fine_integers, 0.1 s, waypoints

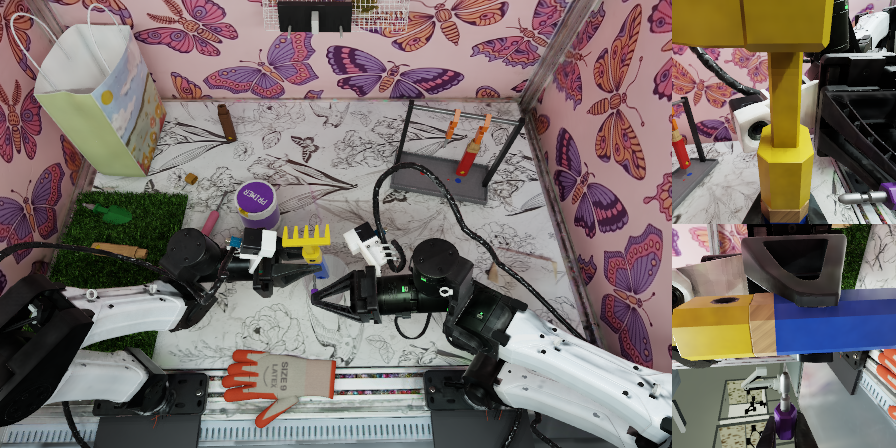R 103 -10 248, 1 98 -19, 7 -19 -98, 11. L 169 0 240, -2 -99 12, -100 1 -9, 20. Camera -93 -21 849, 47 -2 -88, -2 -100 2
10269,-967,24823,-17608,-533,-607,1083,16881,-22,23986,10646,-11897,13192,2001

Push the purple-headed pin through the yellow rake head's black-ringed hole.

10953,-527,26850,-16896,-728,-1106,0,16848,-59,23916,10649,-11861,13227,797
